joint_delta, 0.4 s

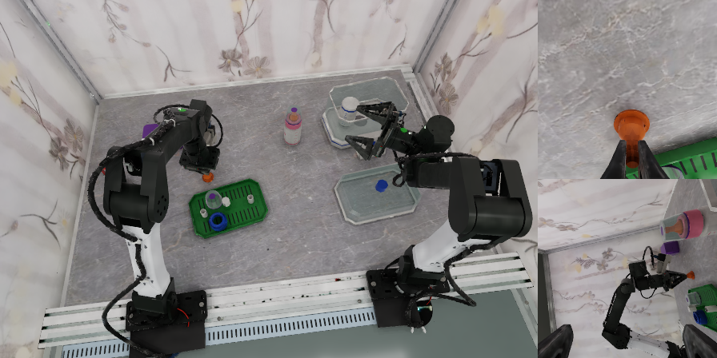R joints -9 94 33 67 -71 109, 360 -214 221, 50 87 3, -18 13 -98, 96. L joints -18 121 89 -59 1 0, 379 199 38, 0 0 -100, -27 -96 0, 11. Camera -108 42 872, 46 -3 -89, -11 -99 -2

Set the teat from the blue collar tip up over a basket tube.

R500500500500500500501 L500466568401500502489
